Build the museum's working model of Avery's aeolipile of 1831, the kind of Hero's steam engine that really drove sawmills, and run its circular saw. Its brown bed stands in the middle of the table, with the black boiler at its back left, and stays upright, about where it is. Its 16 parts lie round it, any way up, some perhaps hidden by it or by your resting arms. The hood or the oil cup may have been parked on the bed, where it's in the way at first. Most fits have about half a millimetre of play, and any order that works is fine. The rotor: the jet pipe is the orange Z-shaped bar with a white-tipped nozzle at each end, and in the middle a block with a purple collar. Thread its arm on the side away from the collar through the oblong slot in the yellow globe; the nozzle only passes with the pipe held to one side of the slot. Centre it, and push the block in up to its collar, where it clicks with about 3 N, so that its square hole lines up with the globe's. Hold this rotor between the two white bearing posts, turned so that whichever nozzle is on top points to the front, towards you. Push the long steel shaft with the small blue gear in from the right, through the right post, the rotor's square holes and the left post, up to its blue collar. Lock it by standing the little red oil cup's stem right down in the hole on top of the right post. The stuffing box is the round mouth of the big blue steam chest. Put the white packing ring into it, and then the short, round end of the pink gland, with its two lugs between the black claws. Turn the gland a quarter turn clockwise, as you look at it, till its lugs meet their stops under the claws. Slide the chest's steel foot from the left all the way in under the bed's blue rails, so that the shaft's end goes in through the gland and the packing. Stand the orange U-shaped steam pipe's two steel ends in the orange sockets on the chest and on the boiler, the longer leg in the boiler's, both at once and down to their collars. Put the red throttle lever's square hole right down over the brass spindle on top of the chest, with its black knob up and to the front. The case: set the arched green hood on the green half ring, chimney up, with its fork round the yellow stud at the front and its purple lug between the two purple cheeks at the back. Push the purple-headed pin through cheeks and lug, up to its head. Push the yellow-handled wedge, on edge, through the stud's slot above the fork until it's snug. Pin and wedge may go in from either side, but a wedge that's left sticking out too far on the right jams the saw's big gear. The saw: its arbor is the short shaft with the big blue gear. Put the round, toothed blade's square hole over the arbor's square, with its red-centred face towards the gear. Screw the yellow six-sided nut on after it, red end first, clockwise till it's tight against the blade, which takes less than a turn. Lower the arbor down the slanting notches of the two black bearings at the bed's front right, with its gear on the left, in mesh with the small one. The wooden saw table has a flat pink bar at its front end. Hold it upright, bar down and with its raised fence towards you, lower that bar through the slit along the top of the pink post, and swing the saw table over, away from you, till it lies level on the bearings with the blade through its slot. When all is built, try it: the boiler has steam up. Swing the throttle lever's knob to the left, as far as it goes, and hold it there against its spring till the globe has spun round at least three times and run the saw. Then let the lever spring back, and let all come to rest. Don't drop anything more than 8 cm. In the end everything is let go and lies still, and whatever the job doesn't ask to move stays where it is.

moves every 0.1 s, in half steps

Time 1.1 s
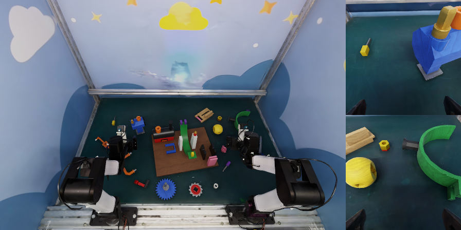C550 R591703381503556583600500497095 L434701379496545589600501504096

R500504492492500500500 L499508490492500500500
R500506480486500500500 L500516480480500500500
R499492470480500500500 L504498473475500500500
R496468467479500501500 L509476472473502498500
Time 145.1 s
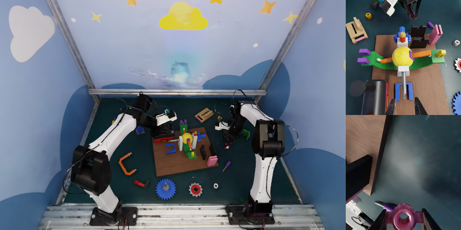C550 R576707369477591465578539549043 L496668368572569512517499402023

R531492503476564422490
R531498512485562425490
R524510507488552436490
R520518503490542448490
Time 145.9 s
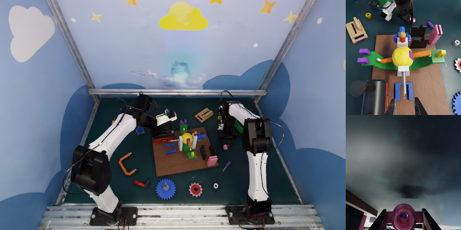C550 R576713370499591458599506510043 L496668368572569512517499402023

R518508504501500487490
R518506502501498490490
R518504502501498490490
R517502500500498492490
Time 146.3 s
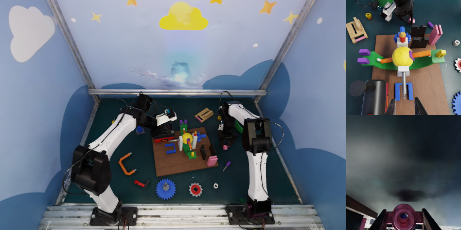C550 R576714370499591457599505509043 L496668368572569512517499402023

R517500503500496492490
R517500503500496492490
R514500503501496493490
R511498503
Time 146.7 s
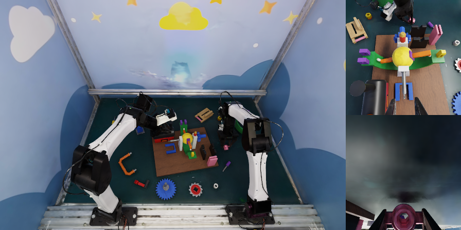C550 R578714370503590457599502510043 L496668368572569512517499402023

R507496501
R504498501
hold
hold
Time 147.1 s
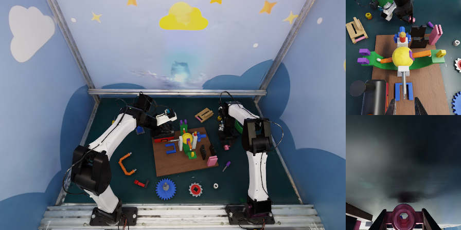C550 R578714371504591458599501511043 L496668368572569512517499402023

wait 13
R499500501
R499504504
R500508503
R500510500
R500508500
R500506500
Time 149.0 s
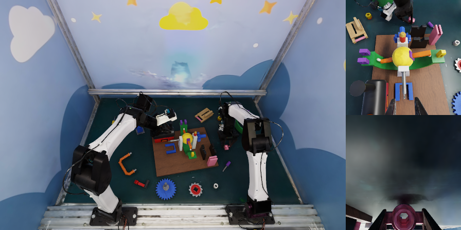C550 R578715371504591458599501511043 L496668368572569512517499402023

R500506500
R500506500
R500506500
R500506500
R500506500
R500506500
R500500500
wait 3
R500500497500500500514 L482506504497498506500
R500498497497500500510 L463512505496496510500
R501490496497500500507 L429516516494494517513
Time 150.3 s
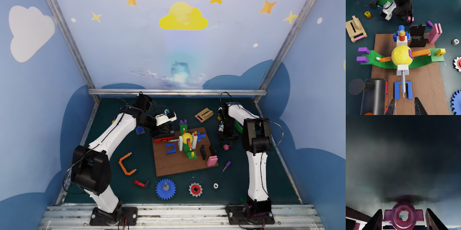C550 R578715370504591458599501511053 L494669368571570512518498402026

R501478499496500499500 L397520529493490524513
R497460500497494500500 L365522543491486528523
R496440501499490501500 L348524543490486530516
R486416491506478506500 L340522540487488530525
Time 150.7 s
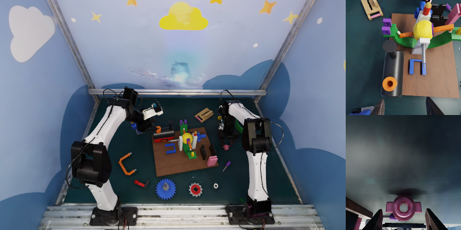C550 R578712372504591458599502513053 L474670378561577517528499404055

R476396479511466509500 L337520537484490530517
R459372447520446514500 L341520539484492527523
R450356418525434517500 L343520537487494524514
R444368389527422519507 L365530537489494520515
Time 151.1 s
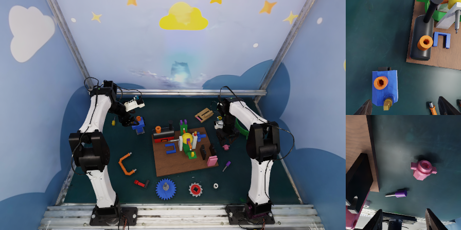C550 R571695363506595469592506538054 L449671389551584521536501407083

R441388384530416519507 L387538536493494516508
R443426379530412519507 L432550522493498510505
R441452384531410520500 L463556511493500507500
R441484386532410521500 L489548500493502504500
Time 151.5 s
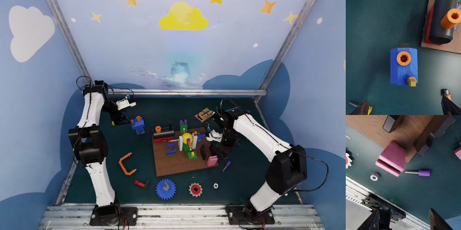C550 R561683340507599485565507575061 L438677395546586521539502408089

R439506392535412524500 L501544496494502503500
R447536406531424523500 L503536494493502501500
R452554423525436523500 L500526494493502501500
R472564449515456516500 L497514494
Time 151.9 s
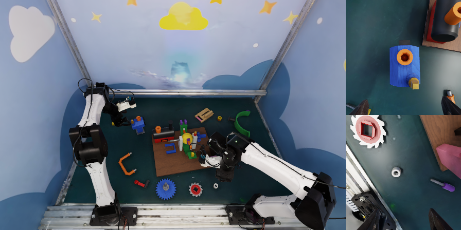C550 R556690320502600497529502596061 L438680395546586520539501408089

R485564465508470509500 L499514493
R489546489506486506500 L499514493
R486530503506494506500 L499514493
R483510511507498507500 L499512493
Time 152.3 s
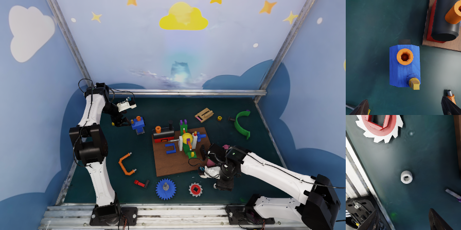C550 R556699315502600497521502598061 L438681395546587520538501408089

R483502511507498507500 L499508493
R487498510506498506500 L500504494
R490496507504498504500 L500500494
R491496506 L500500497
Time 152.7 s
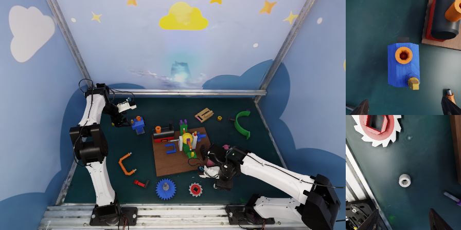C550 R555699316501600499520501598061 L437682394546587518538500408089

R491496506
R493496504
R494496503
R496496501
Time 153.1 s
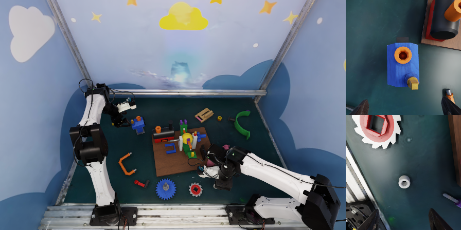C550 R555699316500600499520501598061 L437682394546587518538499408089

R497496503
R497496503
R497496503
R497496503
R497496503
R497496503
R497496503
R499496501
hold
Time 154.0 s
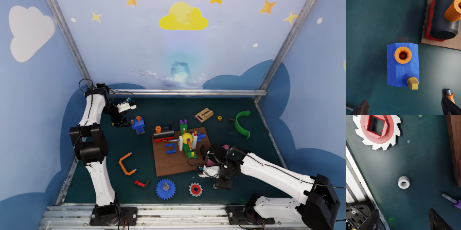C550 R554699317499600500519500598061 L437682394546587518538499408089

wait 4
R496508504504504501500 L501504507504498501500
R490514510506508503500 L503510517507498501500
R486530514506516506500 L507526521508498500500
R489548514506522506500 L511536523508498500500
R500564503500522500500 L518544516503498500500
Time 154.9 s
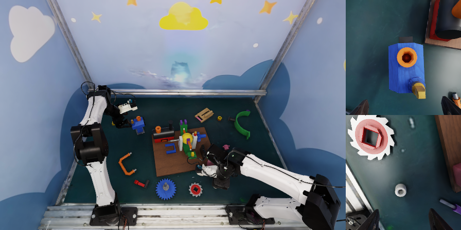C550 R552702318496600503524498597061 L438686396546587520538501407089

R506564497496520496500 L520540511
R509558494496518496500 L517536509500498500500
R507546496496516496500 L511532506
R509540494496512496500 L508526506
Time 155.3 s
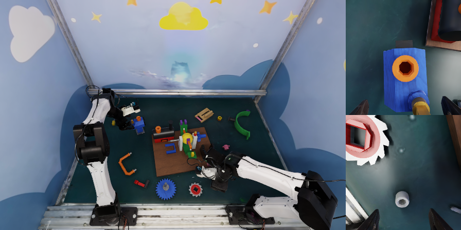C550 R553708318497600502530499595061 L441691397546587519537501407089

R509536494497510494500 L507526504499496499500
R511536492496510493500 L508526500
R516534490496510493500 L508524500496498499500
R516532490496508493500 L508524500
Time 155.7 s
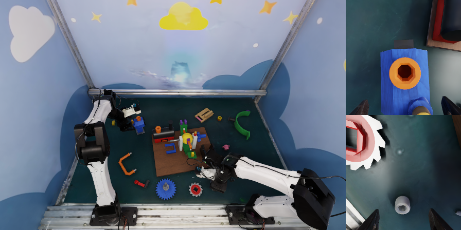C550 R553711318498600502533499595061 L442694396546587519537501407089

R516532490496506493500 L510522501
R514532492494506494500 L510522501
R511528492494506494500 L508518500
R511522492496506496500 L506514500
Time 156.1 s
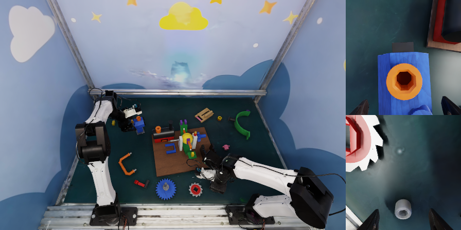C550 R553713318498600501533499594061 L443695397546587519537501407089

R513518493497504494500 L503512500
R513516493497504494500 L501512499
R514516492496504496500 L501512499
R513516490496504496500 L503512497
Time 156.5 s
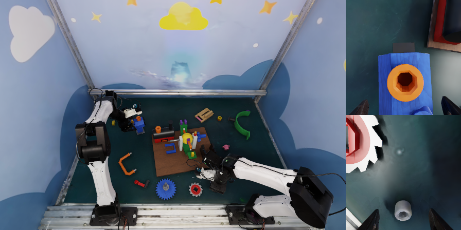C550 R553714317498600501533500594061 L443695397546587519537501407089

R511514492496504496500 L503510497
R507508496 L501506499
R503504500
hold
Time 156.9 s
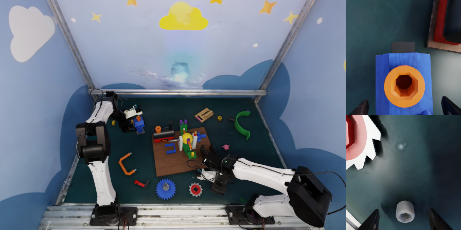C550 R554715317500600500534500594061 L443696397546587518538499407089

hold
hold
R501500499500500500460 L500500500500500500460
R501500499500500500460 L500500500500500500460
R501500499500500500466 L500500500500500500473
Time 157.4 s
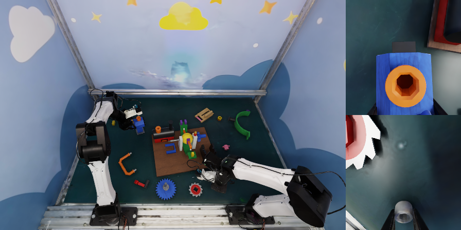C550 R554715316500600499535500594022 L443696397546587518538499407057

R500500500500500500487 L500500500500500500488
R500500500500500500489 L500500500500500500488
R500500500500500500489 L500500500500500500488
R500500500500500500489
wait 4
R506490494497500497490 L501492493496500499490
R513482487494500494490 L501482487493500499490
R504462487494500497490 L502462482494500497490
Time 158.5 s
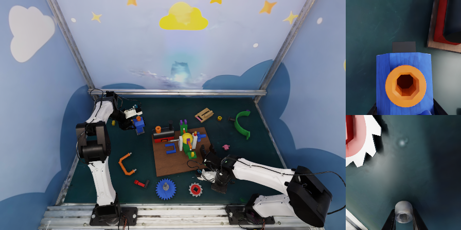C550 R555715315502600498535501594021 L443696396546587517538498407057

R494442491494498500490 L502442476497502494490
R453418512501494516490 L502426459504504490490
R423406528507492527490 L503408446513508487490
R394400529508484537490 L508404417521510482490
